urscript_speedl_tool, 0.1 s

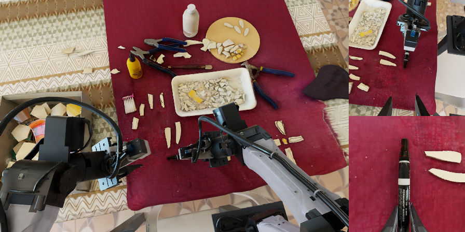R 73 711 101, -48 88 -2, -17 -7 98, 16. L -101 551 62, 63 76 18, 31 -2 -95, 29. Camera 743, -1 95 30, 100 1 0

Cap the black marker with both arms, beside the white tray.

speedl(in_tool([-0.003, 0.003, 0.003, 0.00, 0.00, 0.00]), a=5) # right
rq_move(255) # right
speedl(in_tool([-0.002, -0.002, -0.003, 0.00, 0.00, 0.00]), a=5) # left
rq_move(171) # left
